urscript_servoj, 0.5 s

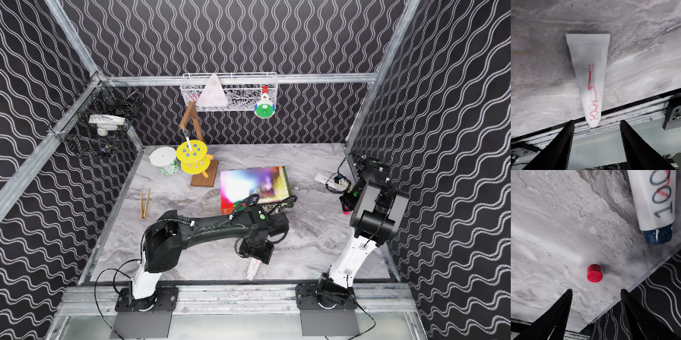R joints -26 113 84 -61 0 -57, 327 -468 56, 0 -1 -100, 50 -86 1, 66. L joints -69 120 97 -70 9 -48, 116 -70 67, -16 0 -99, -37 -93 7, 58. Camera -126 -70 867, 63 0 -78, -1 -100 -1
servoj([-0.4579, 1.9664, 1.4598, -1.0595, 0.0073, -1.0000]) # right
rq_move(67) # right
servoj([-1.2075, 2.1028, 1.7014, -1.2157, 0.1551, -0.8350]) # left
rq_move(91) # left

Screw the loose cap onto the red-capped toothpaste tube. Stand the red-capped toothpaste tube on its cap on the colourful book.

servoj([-0.4581, 1.9651, 1.4580, -1.0697, -0.0080, -1.0015]) # right
servoj([-1.2199, 2.1306, 1.6938, -1.2487, 0.1347, -0.8544]) # left
